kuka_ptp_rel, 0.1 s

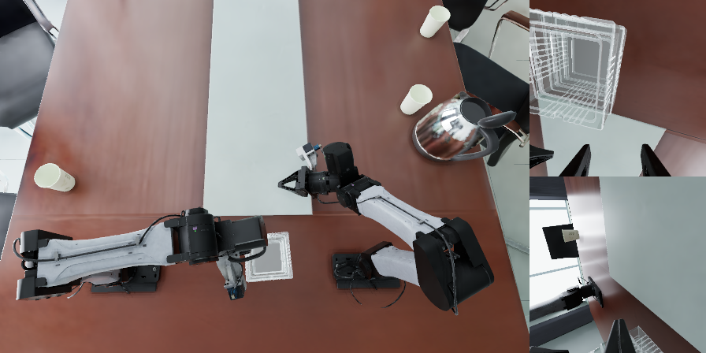R joints 26 80 31 2 -48 53, 225 -103 95, 9 87 -48, -8 -48 -88, 1. L joints -80 95 88 -74 -1 87, 57 23 169, 4 -16 -99, -21 96 -16, 44. Camera 4 -40 874, 30 -2 -95, -1 -100 1

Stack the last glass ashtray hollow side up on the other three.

R: GRIP(0.4)
L: PTP_REL {A1 4.14, A2 -1.91, A3 -1.35, A4 -0.62, A5 -0.02, A6 -0.13}
L: GRIP(45.0)
